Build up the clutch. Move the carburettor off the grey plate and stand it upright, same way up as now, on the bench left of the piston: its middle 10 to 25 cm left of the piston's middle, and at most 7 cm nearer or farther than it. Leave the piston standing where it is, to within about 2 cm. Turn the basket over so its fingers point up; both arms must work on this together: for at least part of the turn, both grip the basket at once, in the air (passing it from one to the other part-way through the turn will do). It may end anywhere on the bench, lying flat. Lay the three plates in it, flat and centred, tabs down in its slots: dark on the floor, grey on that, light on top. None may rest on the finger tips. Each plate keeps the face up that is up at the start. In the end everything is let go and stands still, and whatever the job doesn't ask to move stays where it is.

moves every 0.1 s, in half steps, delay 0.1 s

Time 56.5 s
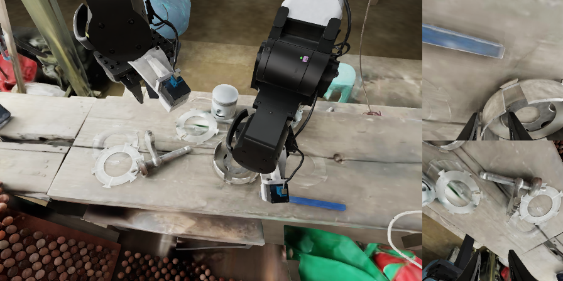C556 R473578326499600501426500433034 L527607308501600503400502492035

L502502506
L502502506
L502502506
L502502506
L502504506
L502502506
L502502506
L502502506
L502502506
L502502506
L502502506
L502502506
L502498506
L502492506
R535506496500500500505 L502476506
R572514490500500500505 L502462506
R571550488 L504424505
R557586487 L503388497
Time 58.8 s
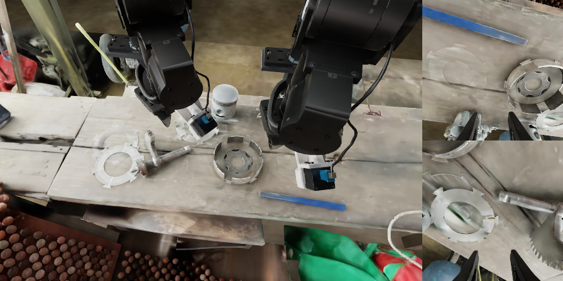C556 R482597327498600504426501433039 L538589307502600506401503488035

R516534482494502496500 L626410480494512500500
R513526490 L596426482491514499500
R510522498 L568444487491514499500
R509520501 L536460492493514499500
R508518503 L518466490491514499500
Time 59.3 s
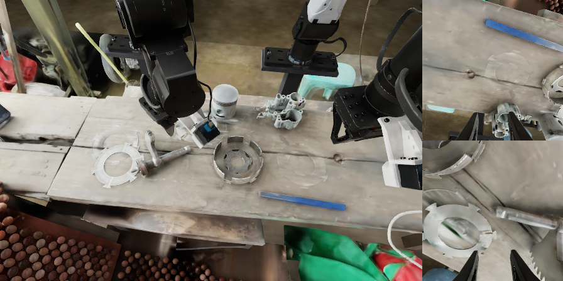C556 R484600324500600499426500433039 L560581305501600509401502486035

R509518505 L509466485488510498500
R507518506 L506468484488508498500
R507518506 L504468483488506498500
R507518506 L504468483488504498500
R509518505 L504468483488504498500
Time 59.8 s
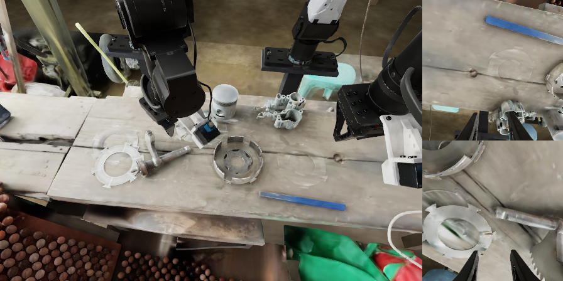C556 R484601324500600499426499433039 L561581306501600510400502491035

R509518505 L504470483488504498500
R507516506 L504470483488504498500
R506512504 L504470483487502499500
R506510504 L503470481487502499500
R508510503 L504470483487502499500
R508510503 L504470483488502498500
R508510503 L504470483488502498500
R508510503 L503470481487502499500
R508510503 L503470481487502499500
R506508504 L504470483488502498500
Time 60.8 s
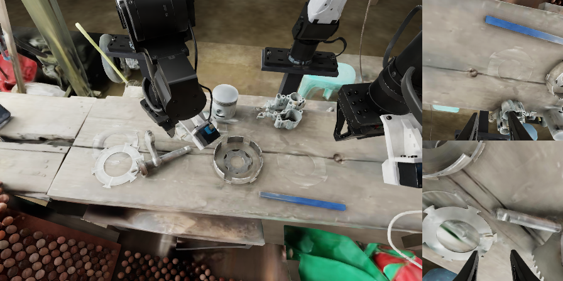C556 R484602324500600500425500433039 L561581306501600510400502491035

R503504503 L503470481487502499500
R502502499 L503470481487502499500
L504470483488502498500
L503470481487502499500
L503470481488502498500
L503470481487502499500
L503470481487502499500
L504470483488502498500
L504470483488502498500
L503470481488502498500
R501504502 L503470481487502499500
R502510504 L503470481487502499500
R502514504 L504470483488502498500
R502516506 L502470484488502498500
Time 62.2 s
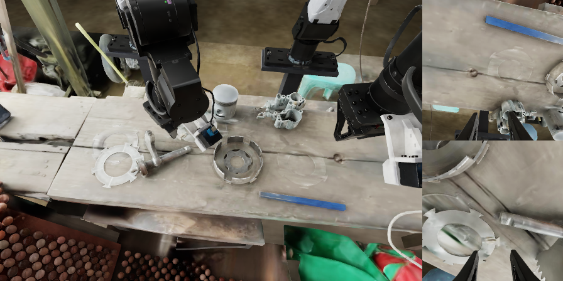C556 R485603325500600501425500433039 L561581306501600510400502491035

R502518506 L504470483488502498500
R502516506 L504470483488502498500
R502516506 L504470483488502498500
R502518504 L503470481488502498500
R501514502 L503470481487502499500
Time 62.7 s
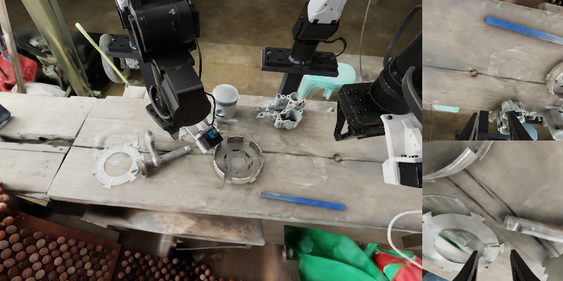C556 R485606326500600501426501433039 L561580306501600509400502491035

R501516502 L503474486488502498500
R501516502 L502480490491502499500
R501518502 L502480490491502499500
R499518503 L502480490491502499500
R500500500 L502480490491502499500
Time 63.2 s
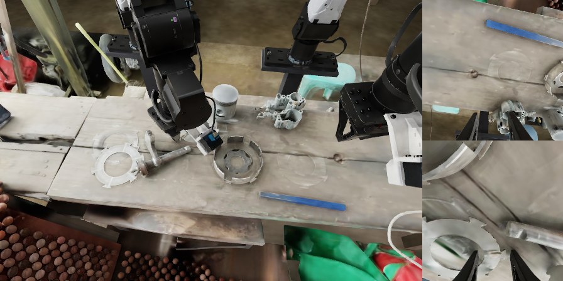C556 R486608326500600501425500433039 L561580305501600508400502491035

L502480490491502499500
L502480490491502499500
L501484491493502499500
R501502497500500500479 L500490494
R501502497500500500479 L500496496
R498502496498500501488 L498498496
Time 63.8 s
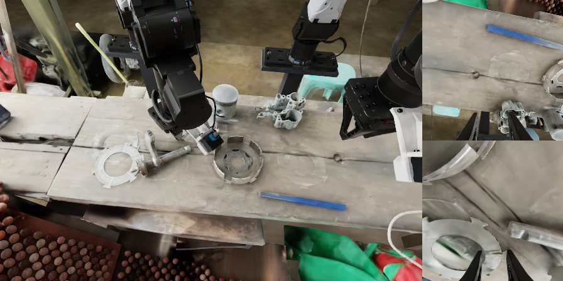C556 R486608326500600501426501433028 L562577304501600505400502492035

R498502496498500501493 L498498496
R498500496498500501493 L498498496
R499502498498500501493 L498498496
L498498496
L498498496
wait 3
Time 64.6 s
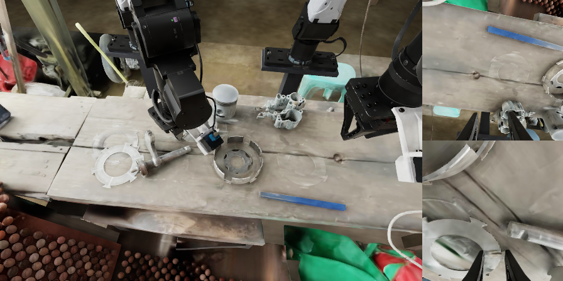C556 R486608326500600501426501433026 L562577303502600504400502492035

hold
R496500500
R491500499
R480500500
R470500500
R461486501
R453474502
R458434502
R469392504
R484360502
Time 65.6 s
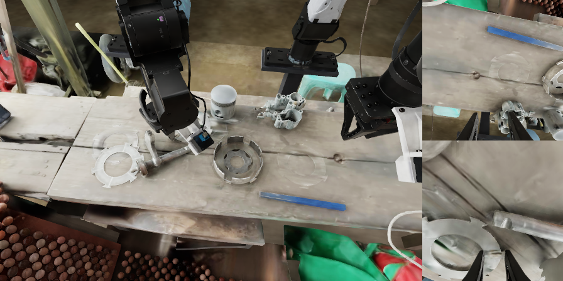C556 R481607326500600502425501434026 L562577303502600504400502492035

R493342494
R509374490498516501490
R521412489505534502490
R540464481509554505490
R556506472510566504490
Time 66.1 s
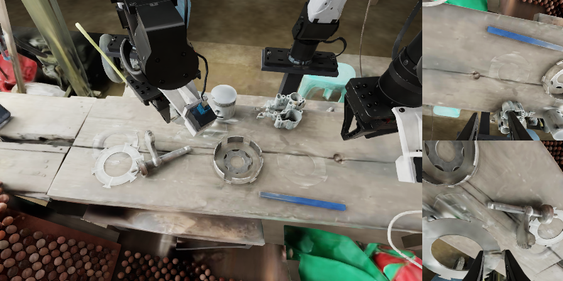C556 R485585320502600496420500441026 L562577303502600504400502492035

R562538468510574504490
R561546459508578503490
R551536457502570504490
R544528460499560503490
R532520472498542501490
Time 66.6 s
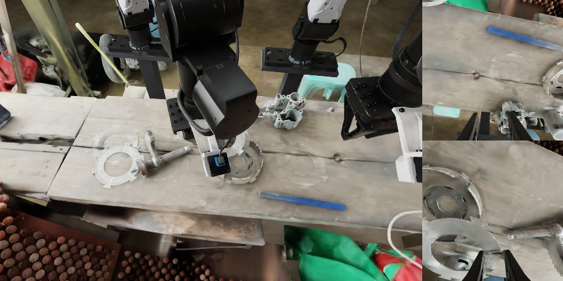C556 R498596313499600503403500476026 L562577303502600504400502492035

R523514477496528500490
R513502484496516500490
R507492486495508498490
R505486487495504498490
R504484488
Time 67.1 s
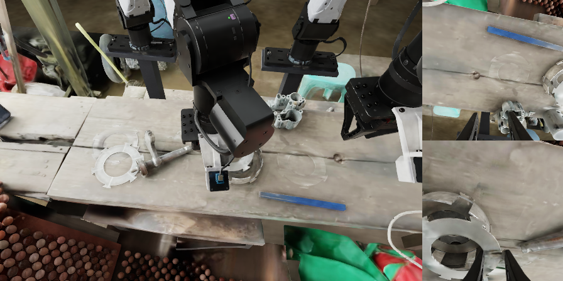C556 R502601311498600503400499490026 L562577303502600504400502492035

R502484488
R502484488
R502484490
R501486493
R498488496
